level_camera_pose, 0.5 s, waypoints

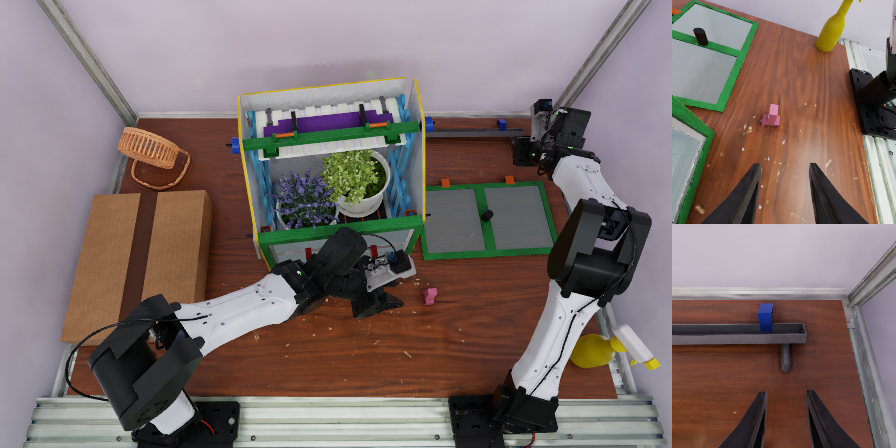R 457 819 593, 4 73 69, 100 -3 -2, 34. L 110 768 210, 82 58 -1, 14 -20 -97, 42. Camera 875, -1 91 42, 100 1 0
R614705398504573569600497498034 L527692303582558499514480403042

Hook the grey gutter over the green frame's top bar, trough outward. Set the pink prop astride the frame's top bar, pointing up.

R614705398502573569600498499034 L530690304584555503513485402042
